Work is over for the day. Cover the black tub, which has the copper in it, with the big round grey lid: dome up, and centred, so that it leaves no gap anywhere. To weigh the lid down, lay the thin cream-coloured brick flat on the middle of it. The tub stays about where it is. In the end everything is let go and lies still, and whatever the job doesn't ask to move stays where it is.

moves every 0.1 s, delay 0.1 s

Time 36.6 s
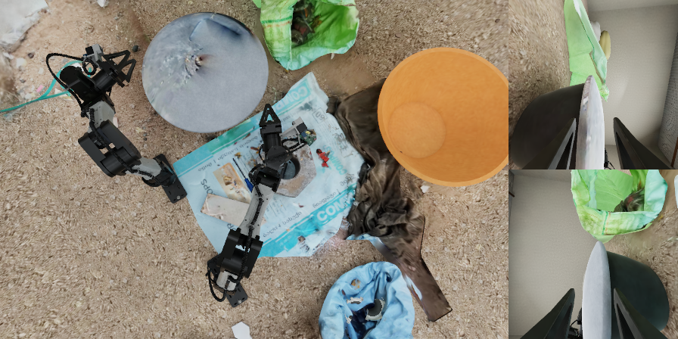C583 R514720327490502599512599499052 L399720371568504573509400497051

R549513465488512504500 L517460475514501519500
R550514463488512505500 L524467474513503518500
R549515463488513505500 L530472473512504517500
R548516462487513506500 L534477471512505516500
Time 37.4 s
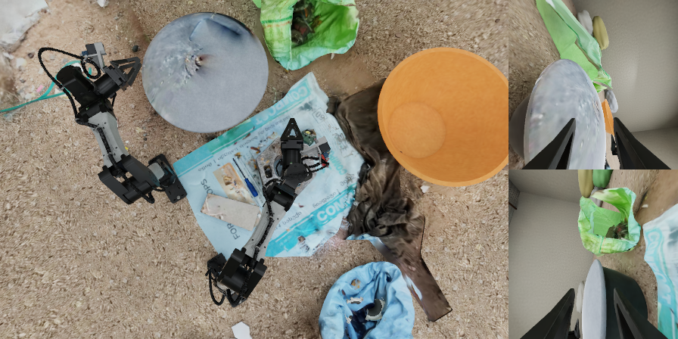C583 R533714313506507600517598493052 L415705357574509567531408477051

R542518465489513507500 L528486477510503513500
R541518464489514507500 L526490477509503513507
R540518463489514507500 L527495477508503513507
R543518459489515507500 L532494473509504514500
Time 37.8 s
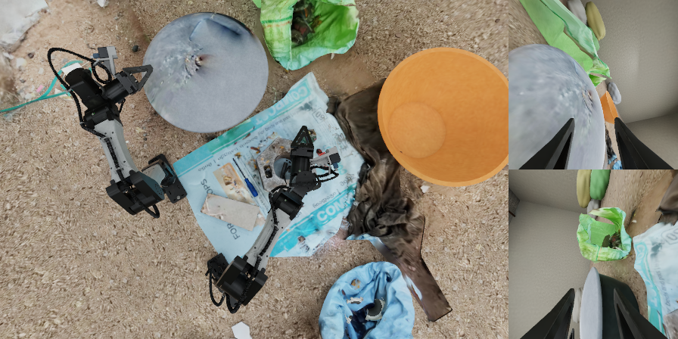C583 R542713306515509599518598489052 L426703350579511561537413468057

R539518463490513507500 L525492476509502513500
R539518462490514507500 L524495475509502513505
R539519461490514508500 L525498474508503513505
R542519457490515508500 L530499470509505514500
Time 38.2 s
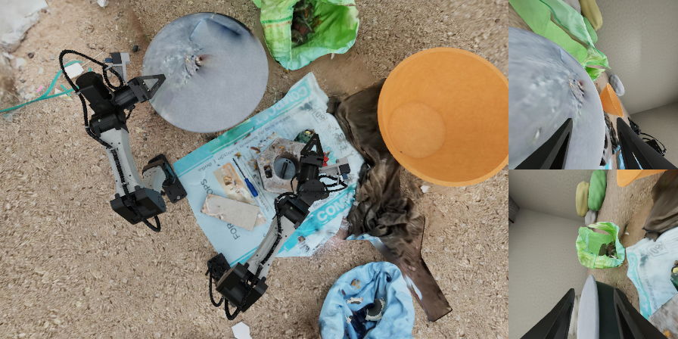C583 R551711299524510597519597485052 L436701342582514555541418460062

R537518461491513508500 L522499475508503512500
R536518460491514508500 L520500474508503513506
R536518459490514508500 L521503472508504514506
R540518455490515508500 L526503466509506515500
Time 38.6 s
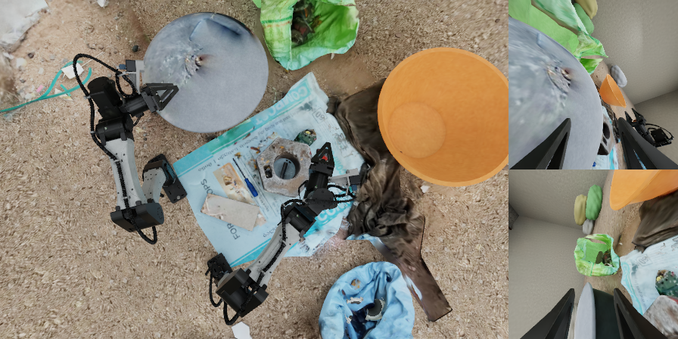C583 R559710293531511594520596482052 L444701335585518549543423453066

R535518459491514508500 L519500472510503513500
R535515459492514508500 L516500472511503513505
R534513458492514508500 L515503471510504514505
R538511454493515507500 L518505466510507515500
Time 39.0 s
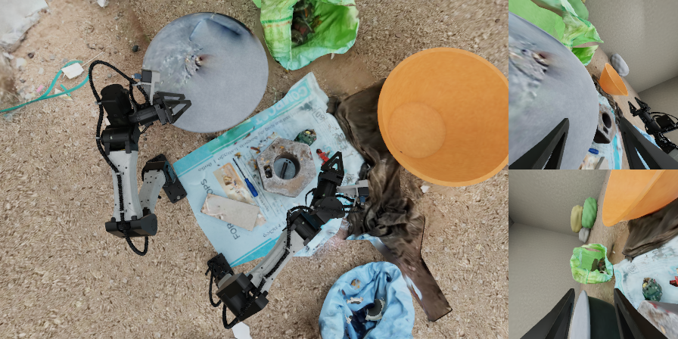C583 R567710285540514591519595477052 L453702325588523542545430444070

R539508453493515507500 L517506463511508516505
R535505456494515506500 L514505461513508516505
R529504461495513506500 L509503466514507515500
R521503469496510507500 L506504466514507515505
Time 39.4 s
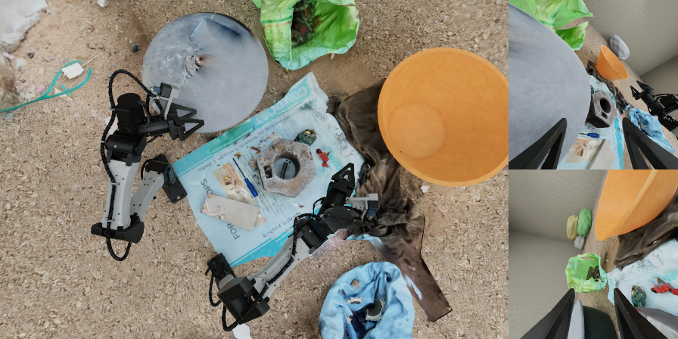C583 R576711277548517586517594472052 L462705312591532528542438434075

R516504475497508507500 L504506466515508515505
R512505479497507507500 L501505472514506513500
R511506480497507508500 L497509473514506514505
R511506480497507508500 L495512472515507514505
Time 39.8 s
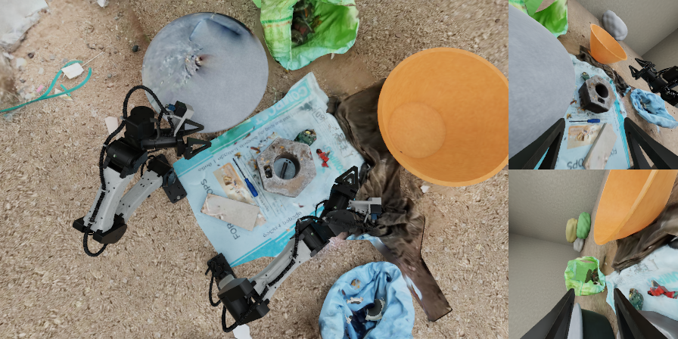C583 R578710275551517585517594471052 L466708299590541516537448424081

R511506480497506508500 L494509477514506512500
R511505480498506507500 L491512479515507512505
R510505480498506507500 L489518482515506513505
R510505480498506508500 L489516485514506511500
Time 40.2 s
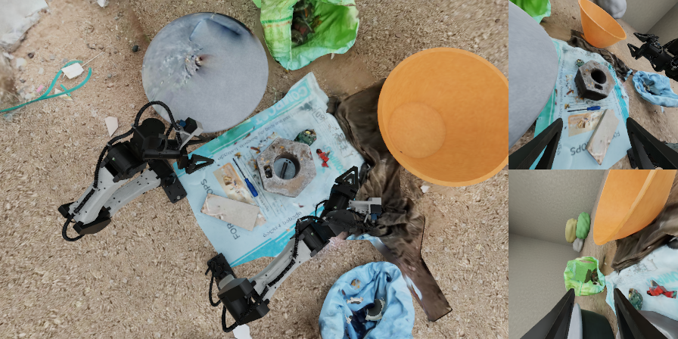C583 R578711275551518584517594470052 L468714287585552505530458414088

R510505480498506508500 L488521485513507511505
R510505480498506508500 L486529488513506512505
R510505480498506508500 L487528489512506511500
R510505480498506508500 L486529488513507511500
